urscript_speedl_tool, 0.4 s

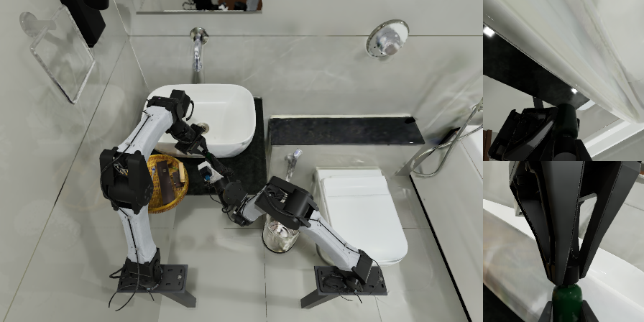R -121 784 537, -42 -20 88, 85 -42 31, 22. L -140 749 543, 44 90 2, 59 -30 75, 17. Camera 905, -1 83 56, 100 1 0

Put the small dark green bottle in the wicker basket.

speedl(in_tool([0.000, 0.000, 0.001, 0.00, 0.00, 0.00]), a=5) # right
rq_move(226) # right
speedl(in_tool([0.000, -0.002, 0.000, 0.00, -0.01, 1.88]), a=5) # left
rq_move(215) # left
